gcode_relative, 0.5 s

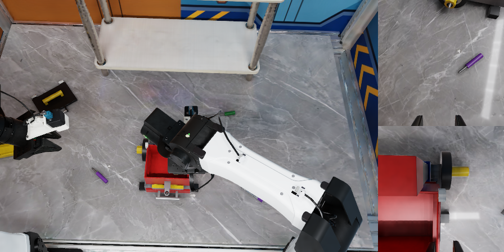R 226 -59 139, 25 -5 -97, 2 -100 6, 18. L 269 279 128, 14 -55 -82, -98 -22 -1, 30. Camera -43 -40 890, 43 -1 -90, 2 -100 2

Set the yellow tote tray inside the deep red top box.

T1 G91 G1 X0.1 Y0.2 Z-0.2 A0.0 B-0.1 C0.1 S19.1
T2 G91 G1 X17.4 Y69.2 Z-12.3 A11.4 B2.2 C1.5 S30.2
